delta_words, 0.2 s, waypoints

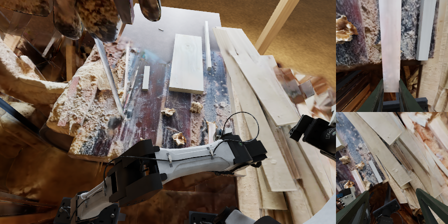R 422 392 184, 26 88 39, 83 1 -56, 92. L 214 616 182, 7 97 22, 99 -4 -16, 28. Camera 700, 6 83 55, 100 -7 0

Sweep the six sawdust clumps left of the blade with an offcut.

R right 0 tipaway 0 L right 50 up 9 near 25 tipaway 3 ccw 2 tipright 1 close 28
